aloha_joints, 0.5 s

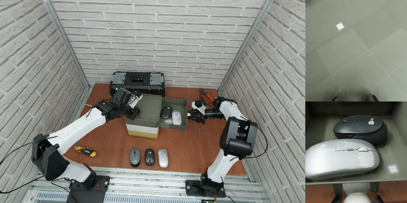R joints -12 106 81 -71 -65 -99, 351 -232 179, 16 89 -42, 99 -16 2, 29. L joints -33 84 74 -39 1 2, 336 83 223, 54 -38 -75, -57 -82 0, 31. Camera -123 -25 859, 64 2 -77, 4 -100 1
[-0.569, 1.466, 1.300, -0.681, 0.019, 0.031, 0.34, -0.218, 1.853, 1.409, -1.243, -1.129, -1.729, 0.31]

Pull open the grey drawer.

[-0.570, 1.481, 1.288, -0.729, 0.022, 0.039, 0.33, -0.233, 1.868, 1.424, -1.301, -1.109, -1.758, 0.20]
